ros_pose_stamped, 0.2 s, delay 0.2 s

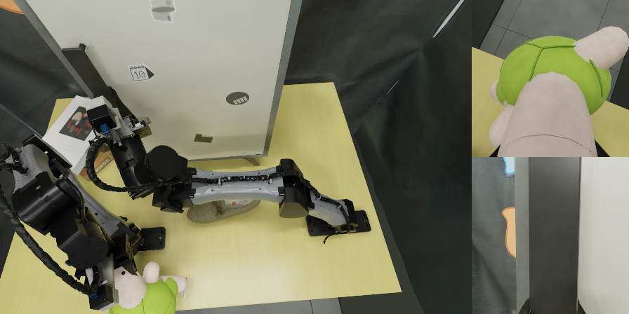R 181 232 472, 87 34 35, 36 -93 1, 30. L -121 263 229, -53 -21 -82, -37 93 0, 54. Camera -160 9 854, 45 -3 -89, -8 -100 -1
right_pose: {position: {x: 0.1805, y: 0.2321, z: 0.4719}, orientation: {x: -0.559, y: -0.108, z: -0.809, w: 0.147}}
right_gripper: {position: 0.0296}
left_pose: {position: {x: -0.1213, y: 0.2633, z: 0.2291}, orientation: {x: 0.179, y: -0.937, z: 0.058, w: 0.295}}
left_gripper: {position: 0.0537}

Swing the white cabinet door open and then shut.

right_pose: {position: {x: 0.1243, y: 0.2189, z: 0.4727}, orientation: {x: -0.547, y: -0.155, z: -0.794, w: 0.216}}
right_gripper: {position: 0.0000}
left_pose: {position: {x: -0.1210, y: 0.2632, z: 0.2290}, orientation: {x: 0.180, y: -0.937, z: 0.058, w: 0.294}}
left_gripper: {position: 0.0125}
